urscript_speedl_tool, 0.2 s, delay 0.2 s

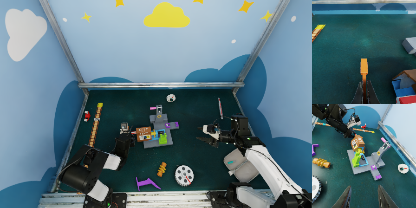R 226 694 376, -85 40 34, 23 -30 93, 44. L -161 847 454, -5 47 88, 100 1 5, 5. Camera 906, 1 78 63, 100 -2 0

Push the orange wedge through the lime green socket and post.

speedl(in_tool([0.109, 0.034, 0.054, 0.15, -0.16, -0.70]), a=5) # right
rq_move(131) # right
speedl(in_tool([0.047, 0.027, -0.077, -0.25, 0.22, 0.26]), a=5) # left
rq_move(255) # left
